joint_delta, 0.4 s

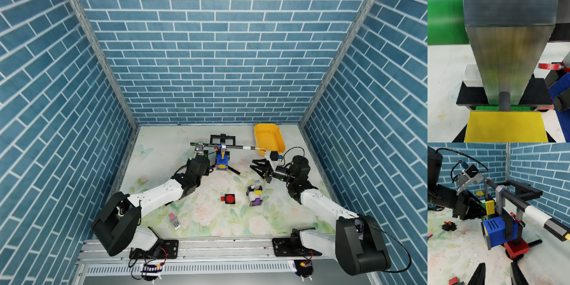R joints 7 67 27 30 -57 -9, 292 -131 210, 44 89 -11, 90 -45 0, 27. L joints -40 82 45 3 -29 -18, 356 111 154, 87 -10 -48, -12 -99 0, 54. Camera -127 61 877, 64 -2 -77, -2 -100 1

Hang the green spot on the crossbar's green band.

L505501525448506484459
